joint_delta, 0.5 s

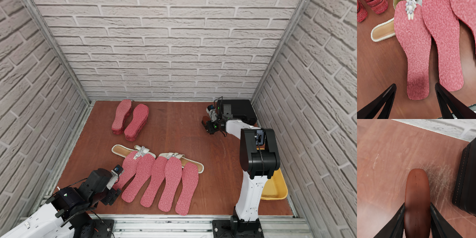R joints 2 118 77 -12 -12 -16, 511 -252 50, 57 23 -79, 37 -93 0, 43. L joints -36 37 19 -44 -14 4, 161 235 60, 50 -7 -86, -53 -81 -24, 74. Camera -52 -57 802, 63 -1 -78, 0 -100 1

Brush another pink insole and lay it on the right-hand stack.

R500500500500500500486 L497487494485486486501
